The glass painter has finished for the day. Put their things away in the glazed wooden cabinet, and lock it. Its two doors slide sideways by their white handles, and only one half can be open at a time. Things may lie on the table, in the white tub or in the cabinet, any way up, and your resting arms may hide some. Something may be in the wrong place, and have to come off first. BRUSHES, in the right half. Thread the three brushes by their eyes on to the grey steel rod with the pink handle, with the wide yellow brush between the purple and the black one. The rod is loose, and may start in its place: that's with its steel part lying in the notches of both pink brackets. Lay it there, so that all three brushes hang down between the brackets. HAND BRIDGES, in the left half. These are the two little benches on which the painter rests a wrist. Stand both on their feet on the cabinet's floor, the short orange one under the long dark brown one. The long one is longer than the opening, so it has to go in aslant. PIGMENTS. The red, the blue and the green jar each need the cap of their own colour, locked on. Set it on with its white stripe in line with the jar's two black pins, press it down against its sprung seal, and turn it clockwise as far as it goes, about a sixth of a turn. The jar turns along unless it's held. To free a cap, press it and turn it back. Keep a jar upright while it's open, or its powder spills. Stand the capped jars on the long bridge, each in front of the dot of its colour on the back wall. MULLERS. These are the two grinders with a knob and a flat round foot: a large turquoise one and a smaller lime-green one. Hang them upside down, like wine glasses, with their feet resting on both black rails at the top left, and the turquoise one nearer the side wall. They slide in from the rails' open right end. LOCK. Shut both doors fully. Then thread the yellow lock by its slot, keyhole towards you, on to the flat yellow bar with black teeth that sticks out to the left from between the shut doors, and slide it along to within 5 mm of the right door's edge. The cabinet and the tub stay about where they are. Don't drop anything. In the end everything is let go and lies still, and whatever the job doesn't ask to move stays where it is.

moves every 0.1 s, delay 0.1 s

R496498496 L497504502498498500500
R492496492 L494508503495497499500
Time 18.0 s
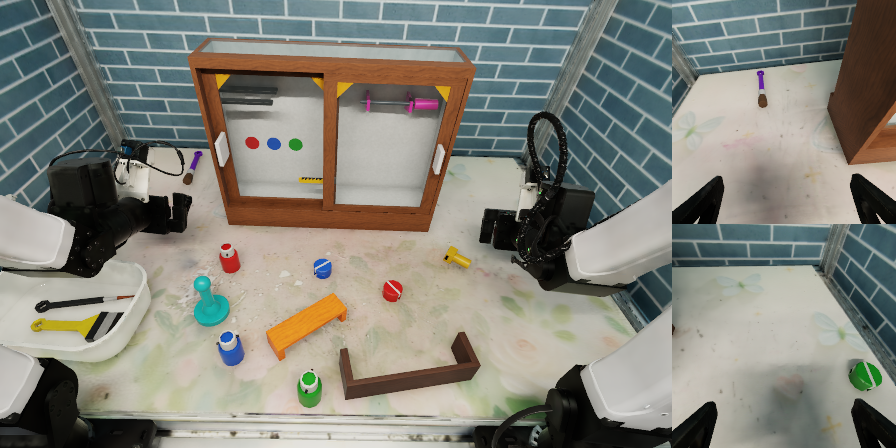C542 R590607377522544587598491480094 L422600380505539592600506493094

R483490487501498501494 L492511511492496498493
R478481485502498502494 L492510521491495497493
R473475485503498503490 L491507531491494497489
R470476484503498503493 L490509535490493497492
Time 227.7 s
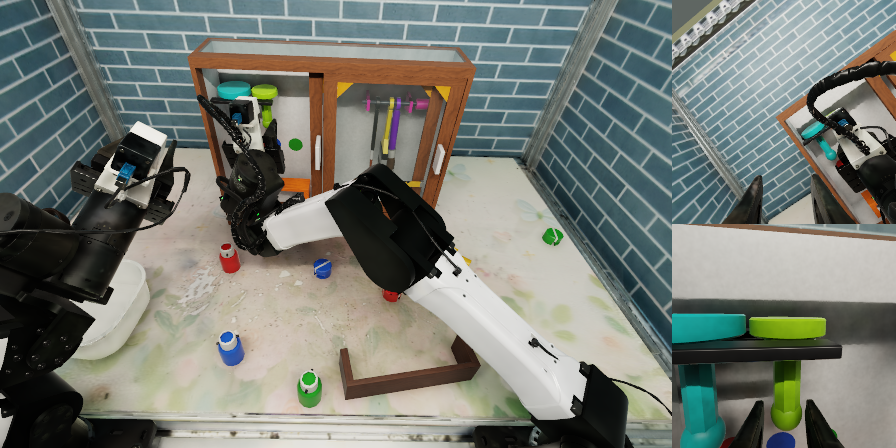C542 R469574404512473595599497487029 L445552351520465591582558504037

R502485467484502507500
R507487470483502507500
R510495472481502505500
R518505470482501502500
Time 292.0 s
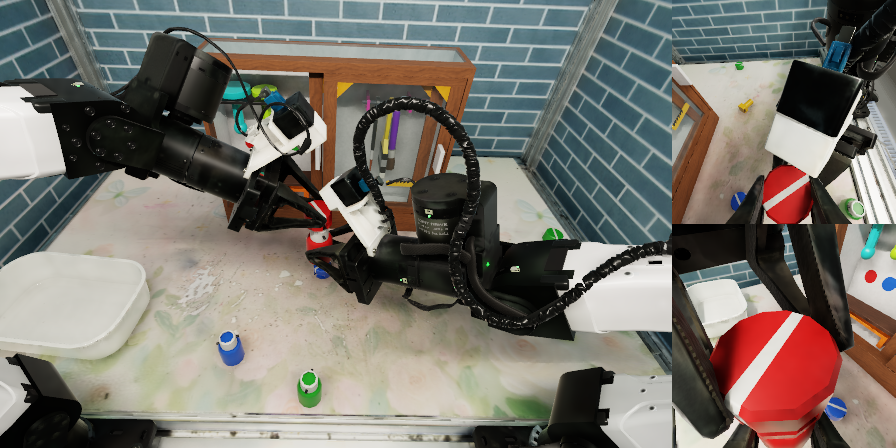C542 R495582332419534548550500586034 L498566330588548502500503400033

L500503500498500501490
L501504501
L501506501497500501490
L501508501497500502490
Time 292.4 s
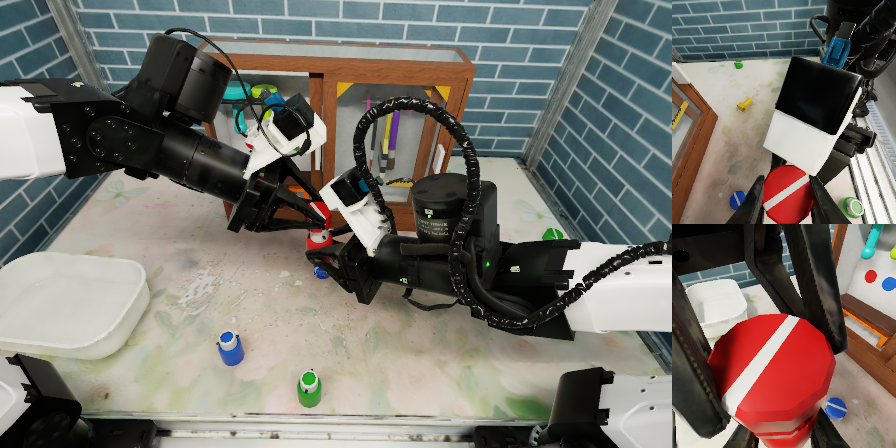C542 R495582332419534548550500586034 L498566330587549501500502400033

L501509501497500502490
L501510501496500502490
L501510501497500502490
L501510500497500502490
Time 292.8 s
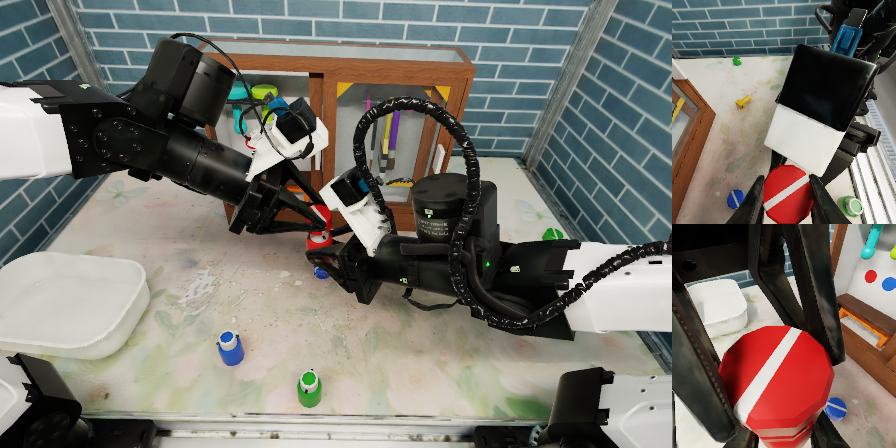C542 R495582332419534548550500586034 L498568330587550501500501400033

L501509500497500502490
L501509500497500501490
L501508500497500501490
L500508500
L500508500
L500508500
L500508499
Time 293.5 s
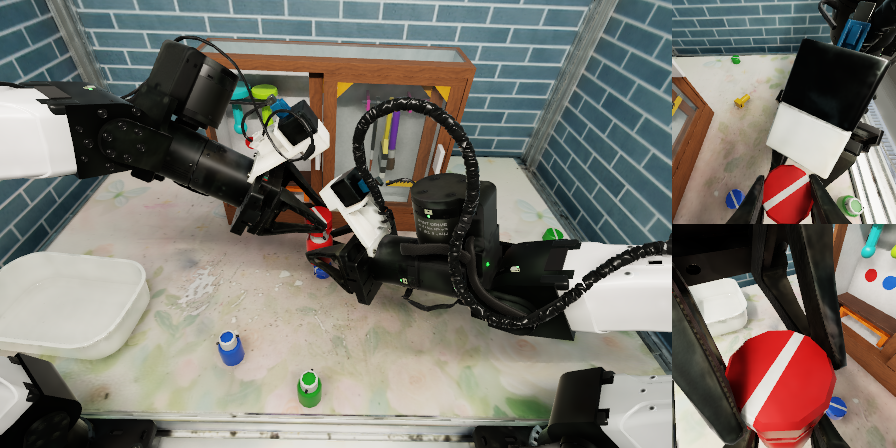C542 R495582332419534547550500586034 L499568330587550500500500400033

L500506499
L500503499
hold
hold
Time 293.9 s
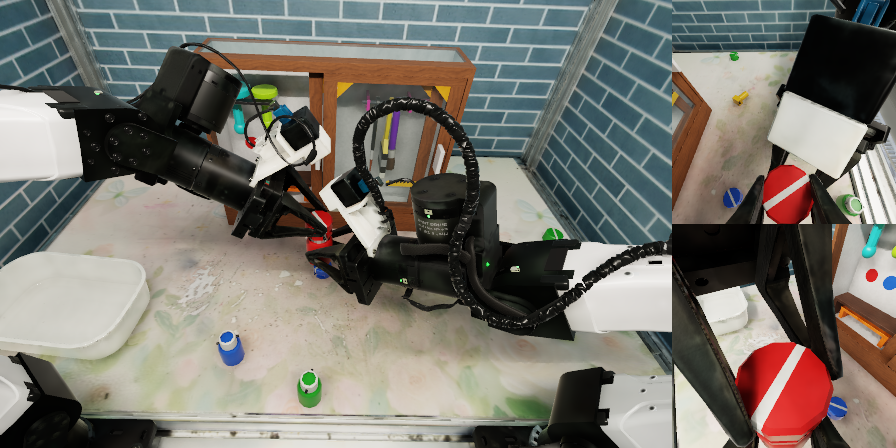C542 R495582332419534547550500586034 L499570331586551499500498400033

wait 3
L500502499500501499490
L500504499
L500506499501502499490
L500507499
L500507499
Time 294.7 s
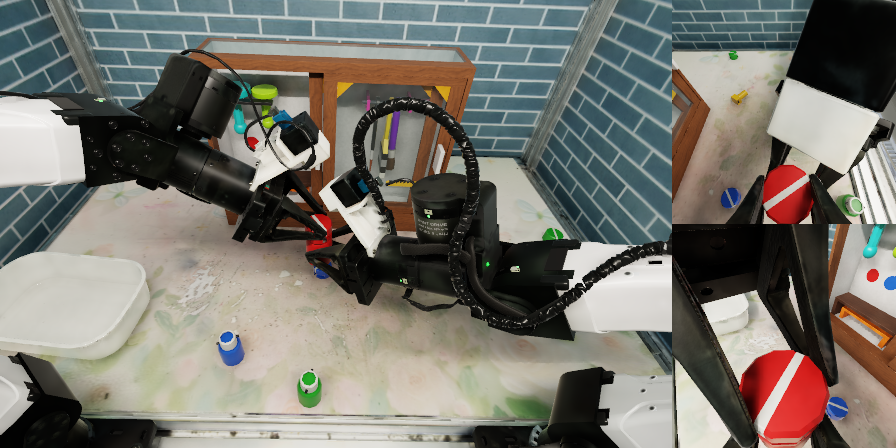C542 R495582332418534547550500587034 L498571330586550499500498400033

L500509499
L500508499
R499498501 L500507499
R499497501 L499506499
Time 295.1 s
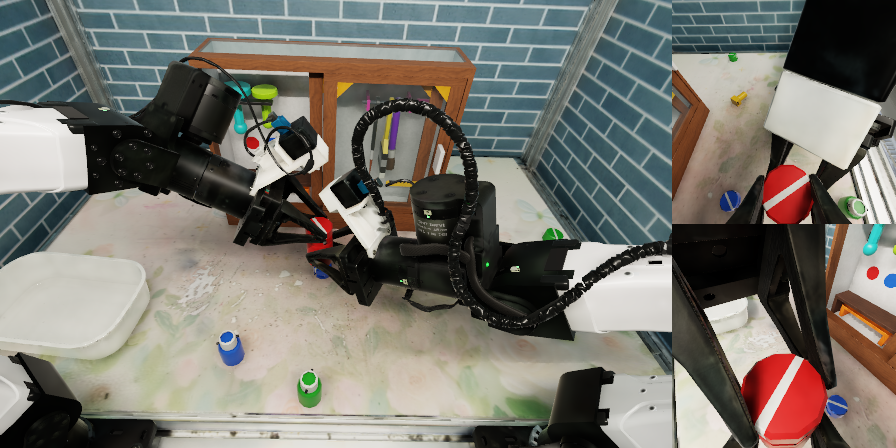C542 R495582332419535547550500586034 L499573330587549499499499400033

R499497500 L499506499
R499497500 L499506499
R499497500 L499506498
R499497500 L499506499
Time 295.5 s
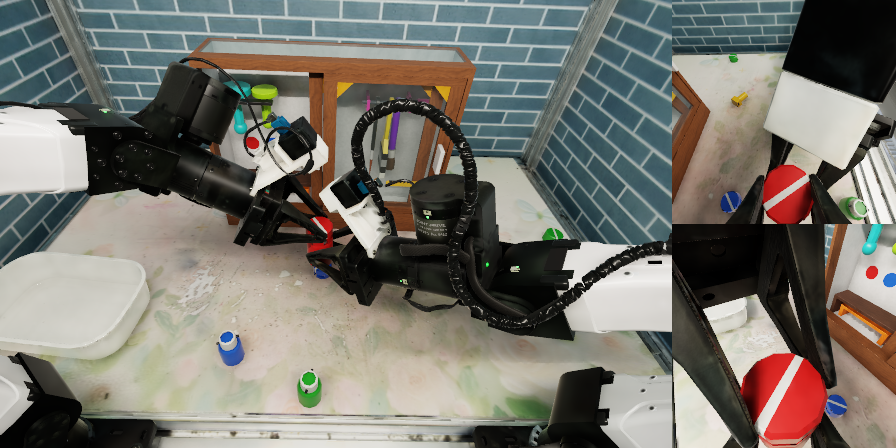C542 R495583332419535547551500586034 L499573331587549499499499400033

R499497500 L499506499
R499497500 L499505499
R499497500 L499505499
R499497500500499501490 L499505499499501501490
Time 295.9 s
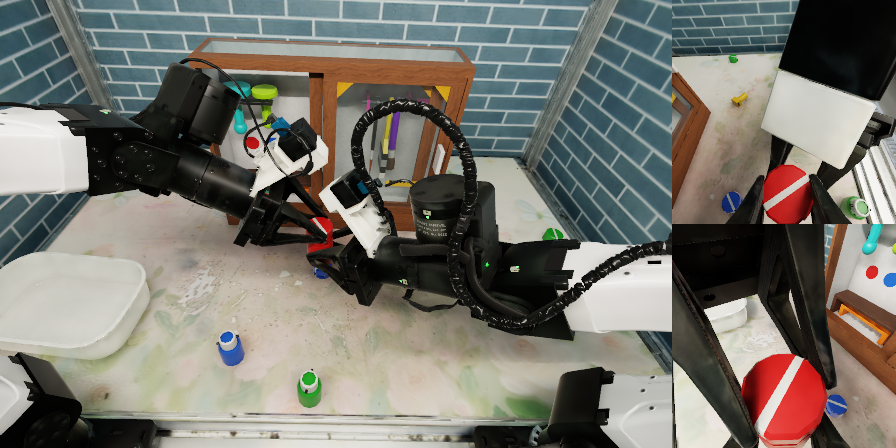C542 R495583332419535547551500586034 L499573331587549499499500400033

R499497500 L498505499
R499497500501497501490 L499505499499502501490
R499496500501496501490 L499504499499503501490
R499496500501494501490 L499503499499505501490
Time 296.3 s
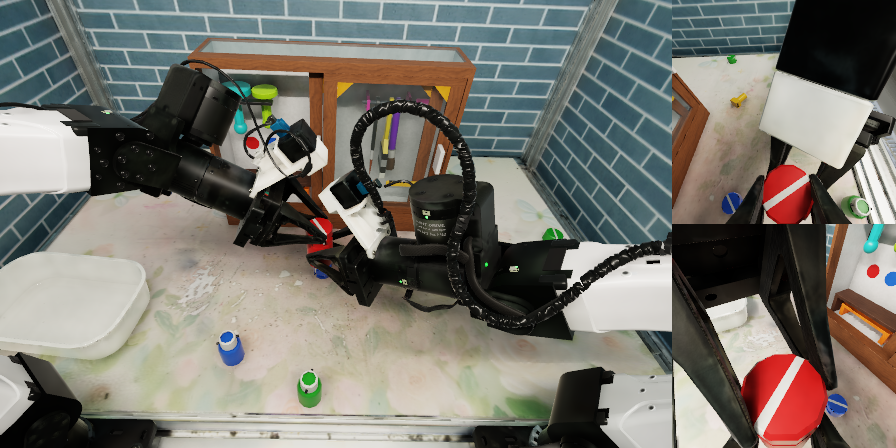C542 R495583332419536547550500587034 L499573331588548498497500400033

R499494500501493502490 L499502499499506501490
R498492500501492503490 L499500498499508501490
R498491500501490503490 L498499498499510501490
R497491499502488503490 L498498497500512501490
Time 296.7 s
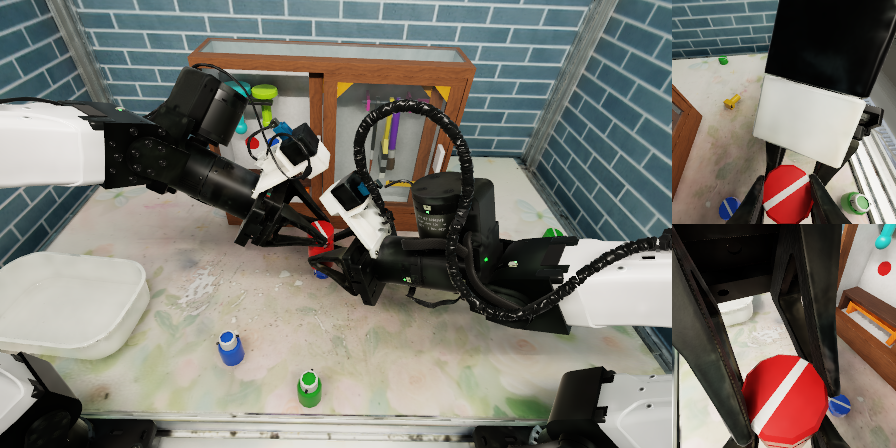C542 R495584332417537541545501590034 L499574330587548491490500400033

R497490499502487503490 L497497497500513501490
R496488499502486503490 L497496497500513501490
R496488499502485502490 L496495496500514500490
R496488499502484502490 L496496496501514500490
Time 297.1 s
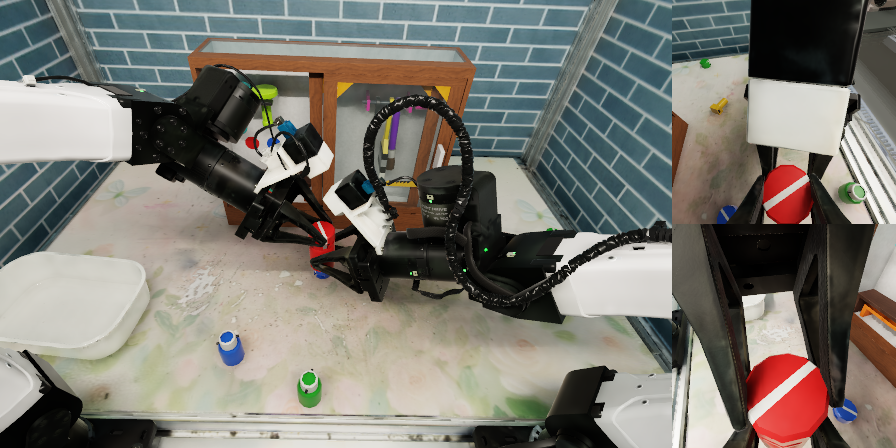C542 R496585332412536532535502594034 L499575331585549480478499402033

R496490496502483502490 L496497494501515500490
R496491495501483502490 L497498493500515501490
R497491494500483501490 L496498493500514501490
R497491494500482501490 L496498493500514501490
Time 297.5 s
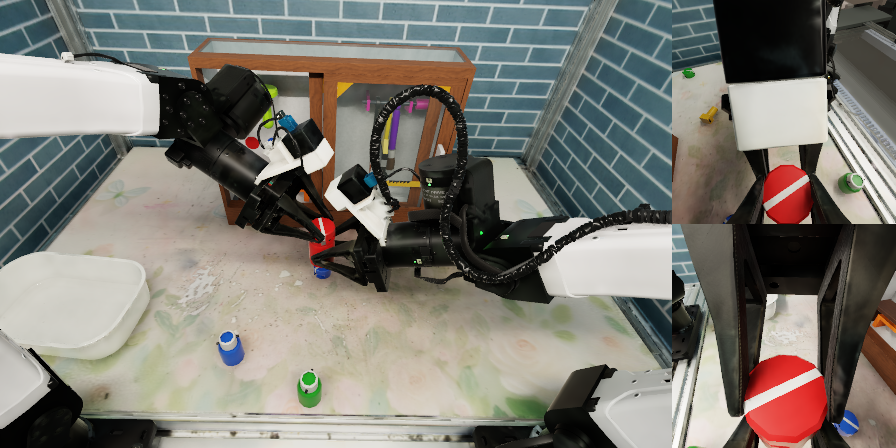C542 R495584333409535521523501597034 L499574331582549469465500406033

R497491492500482501490 L495498493500513501490
R497492492500482501490 L496499493500513501490
R498492491499483501490 L496499493500513501490
R498491492499484502490 L497499493500511501490
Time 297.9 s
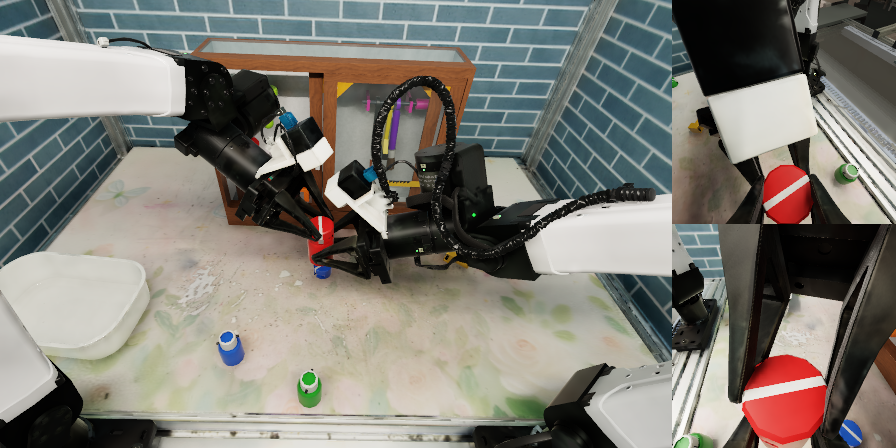C542 R495584333407535510511500599034 L499574331577549460454500411033

R499491492499485502490 L497499493500510501490
R498491492499488502490 L497499493499507501490
R499491493499491502490 L498499494499505502490
R500491494498494502490 L499498495499502502490
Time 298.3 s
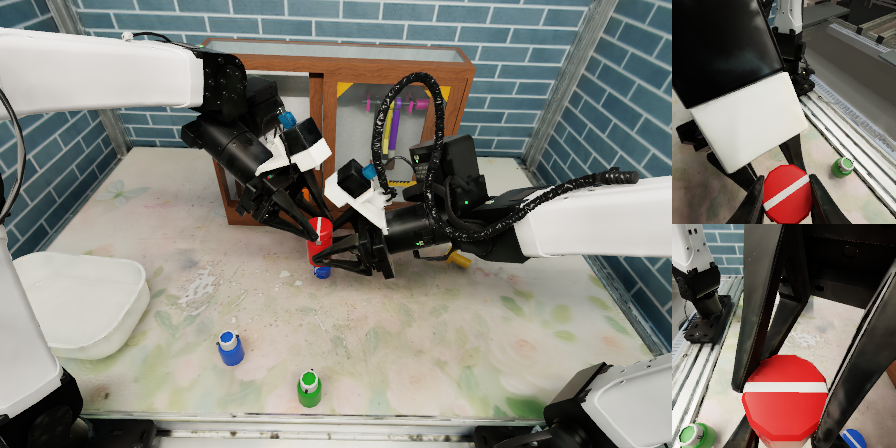C542 R495584332406535501501500600034 L498574331574548453446501416033

R500492495498496502490 L499498497499500502490
R500492496497498502490 L499496498499498502490
R500492496497499501490 L499494498500497503490
R500492496 L500491498500497502490
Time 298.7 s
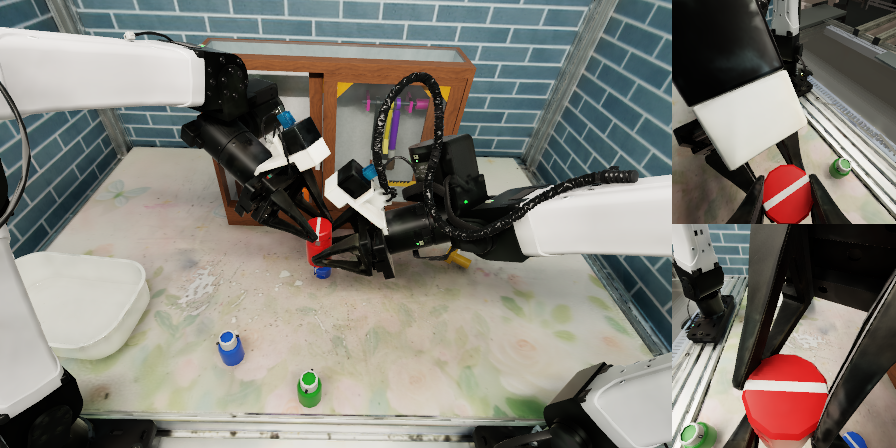C542 R494583332406535500499499600034 L498574330574548452446500416033

R500493497498501501490 L499489498501497502490
R500494497 L500488498501498502490
R501495497 L500487498
R501496498 L500485498
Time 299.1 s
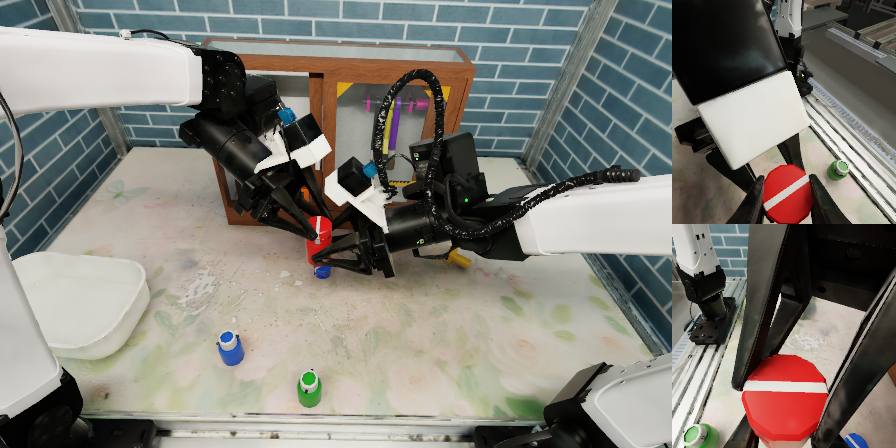C542 R494583332406534499499500600034 L498573330574548453447498415033

R501496498 L500484498
R501498498 L499484498503499501490
R500500498 L499487499503499501490
R500502498 L499489499503499501490
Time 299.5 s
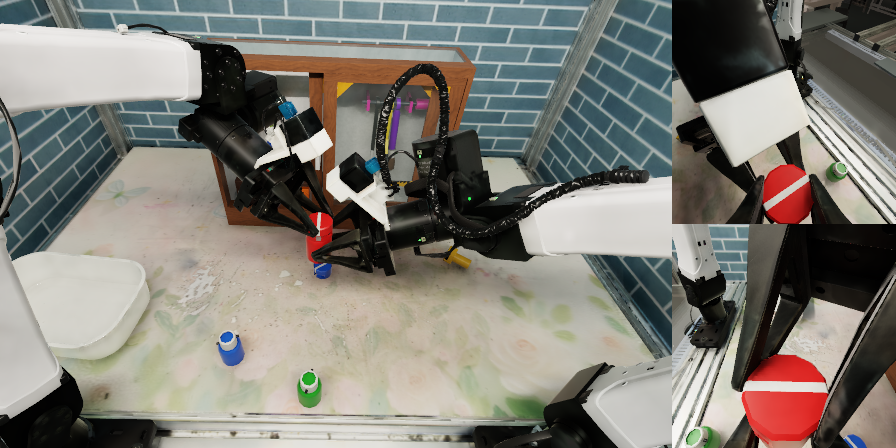C542 R494581332406533500500500600034 L498571330574547453447498415033

R501503499 L499489499503499501490
R501503500 L499490499503499501490
R501503500 L499490499503499501490
R501503499 L499490499503499501490
